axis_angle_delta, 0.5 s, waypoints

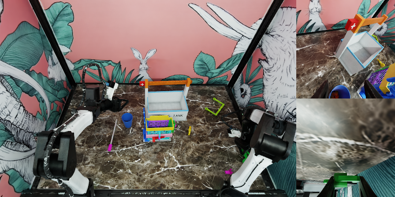R 220 -478 37, -37 -18 -91, 41 -91 1, 37. L 424 172 202, 60 -68 -43, -56 -74 37, 55. Camera -136 48 887, 64 -1 -76, 0 -100 1

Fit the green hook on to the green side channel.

right position: 4.7 12.1 9.1; rotation: 0.73 -0.43 0.54 34.8; gripper: 2.3
left rotation: -0.07 -1.00 -0.01 0.1; gripper: 5.6
